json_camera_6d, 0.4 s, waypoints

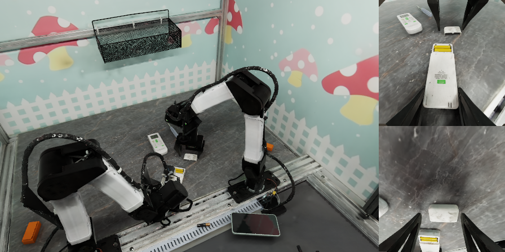R 1 121 1024, -1 77 63, 99 12 -12, 71. L -68 244 888, 15 -4 99, 98 14 -15, 54. Camera 759, -1 -78 -63
{"right": {"position": [0.001, 0.121, 1.024], "rotation": [0.169, -0.624, 0.763, 0.986, 0.115, -0.124], "gripper": 0.071}, "left": {"position": [-0.068, 0.244, 0.888], "rotation": [0.129, -0.990, -0.055, 0.980, 0.135, -0.145], "gripper": 0.054}}

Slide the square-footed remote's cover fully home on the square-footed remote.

{"right": {"position": [0.007, 0.129, 1.027], "rotation": [0.159, -0.613, 0.774, 0.987, 0.090, -0.132], "gripper": 0.072}, "left": {"position": [-0.067, 0.242, 0.888], "rotation": [0.117, -0.991, -0.058, 0.981, 0.124, -0.150], "gripper": 0.014}}
